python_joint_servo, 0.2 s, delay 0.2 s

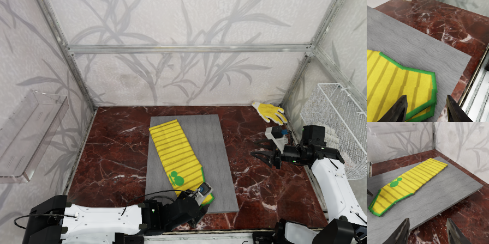R joints -12 65 55 -50 -67 -57, 264 -215 264, 43 83 -35, 88 -47 -2, 49. L joints -81 66 34 -7 -23 -16, 120 -12 151, 51 -64 -57, -79 -61 -2, 50. Camera -145 65 897, 65 -2 -76, -2 -100 0
right.servo_j([-0.212, 1.140, 0.959, -0.866, -1.163, -0.990])
right.gripper.move(0.049)
left.servo_j([-1.409, 1.155, 0.597, -0.119, -0.397, -0.287])
left.gripper.move(0.050)

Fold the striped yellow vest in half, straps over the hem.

right.gripper.move(0.050)
left.servo_j([-1.395, 1.307, 0.665, -0.044, -0.414, -0.310])
left.gripper.move(0.032)
